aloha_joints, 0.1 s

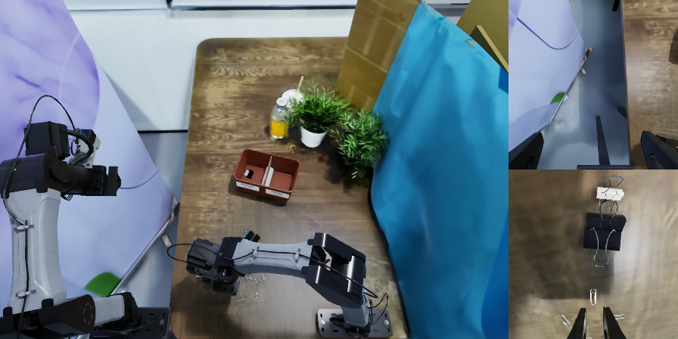R joints 73 111 76 -50 0 -6, 107 44 42, 2 7 -100, 98 -18 0, 17. L joints 12 77 97 -84 5 11, 274 352 312, 46 0 -89, 0 -100 0, 92. Camera -111 -20 965, 55 -1 -84, 0 -100 1
[0.212, 1.338, 1.695, -1.459, 0.094, 0.193, 1.00, 1.278, 1.941, 1.328, -0.880, 0.000, -0.111, 0.19]

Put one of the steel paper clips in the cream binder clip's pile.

[0.212, 1.338, 1.695, -1.459, 0.094, 0.193, 1.00, 1.278, 2.032, 1.329, -0.888, 0.004, -0.128, 0.18]
